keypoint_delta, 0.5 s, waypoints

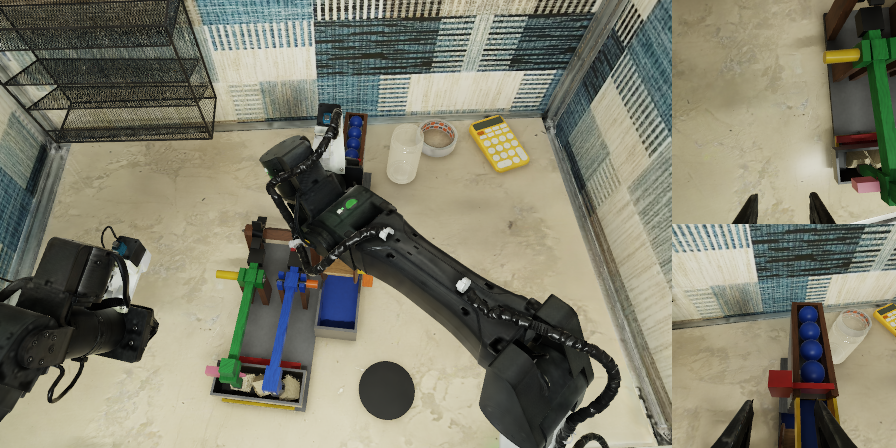R -11 589 441, 9 51 86, 99 0 -10, 44. L -287 641 194, 7 94 33, 98 0 -21, 36. Camera 827, -1 87 49, 100 1 0

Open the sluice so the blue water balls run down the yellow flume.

R500509518493499502502500501 L499500500497500500506500499
